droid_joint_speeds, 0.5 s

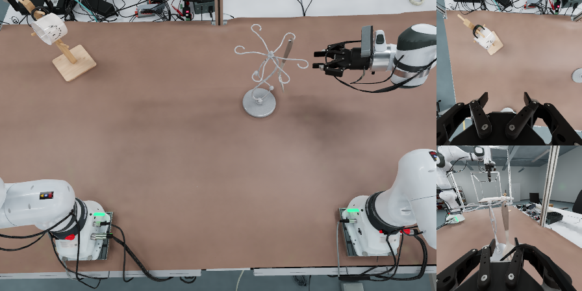R joints 94 -62 -95 -141 30 154 -112, 528 -344 254, 22 93 -28, 97 -24 -3, 52. L joints 6 -4 -8 -90 2 83 -6, 518 523 507, -6 3 -100, 8 -100 -4, 89. Camera -108 7 1031, 37 1 -93, -1 -100 -2

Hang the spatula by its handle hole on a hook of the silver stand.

done
